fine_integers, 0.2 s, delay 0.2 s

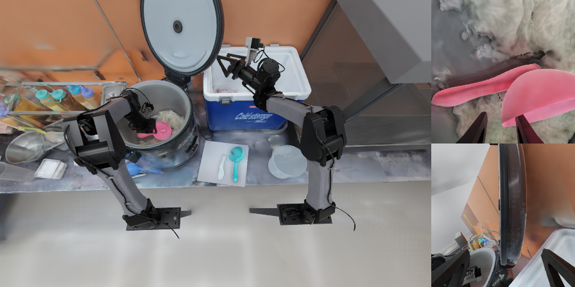R 577 8 470, 62 76 20, 74 -48 -47, 90. L 411 381 177, 6 -11 -99, -14 -99 10, 36. Camera 30 67 882, 40 -2 -92, -3 -100 1
57735,779,47036,-15024,-2939,-14436,8971,41072,38053,17706,30251,-2028,970,3601

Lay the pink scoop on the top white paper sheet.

57767,845,46898,-15099,-2894,-14400,9014,41980,37982,17375,30325,-2203,1382,1847
